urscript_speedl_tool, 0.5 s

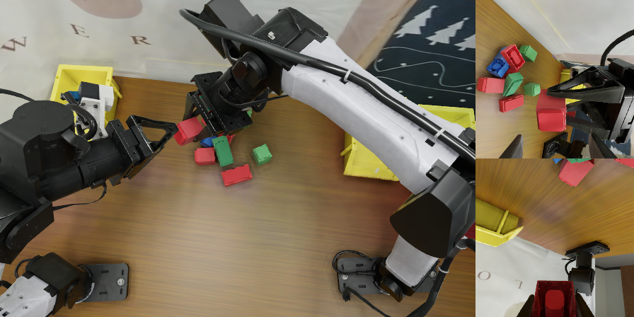R -68 535 205, -59 77 -24, 52 14 -84, 31. L -113 503 175, 68 54 51, 52 -83 18, 55. Camera 728, 1 96 27, 100 -1 0

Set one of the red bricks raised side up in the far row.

speedl(in_tool([0.001, 0.001, 0.001, 0.01, 0.00, 0.00]), a=5) # right
rq_move(255) # right
speedl(in_tool([0.000, 0.000, 0.000, 0.01, 0.00, 0.00]), a=5) # left
rq_move(105) # left
